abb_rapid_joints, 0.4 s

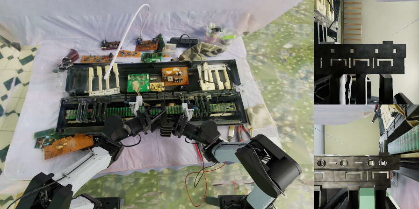R joints 34 110 36 73 -31 90, 329 16 147, 42 91 -1, -2 0 -100, 40. L joints -27 86 37 49 39 -90, 319 26 235, 41 -91 -2, 1 -1 100, 77. Camera 58 43 842, 44 0 -90, -2 -100 -1
T_ROB_R: MoveAbsJ [33.9,110.3,36.0,73.2,-31.0,90.3], vmax, fine, tool0;
T_ROB_R: g_MoveTo 40.2;
T_ROB_L: MoveAbsJ [-27.3,86.2,36.7,48.8,38.8,-90.2], vmax, fine, tool0;
T_ROB_L: g_MoveTo 77.4;

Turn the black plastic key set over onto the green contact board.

T_ROB_R: g_MoveTo 24.3;
T_ROB_L: MoveAbsJ [-27.3,87.8,36.6,50.8,38.4,-90.4], vmax, fine, tool0;
T_ROB_L: g_MoveTo 77.5;
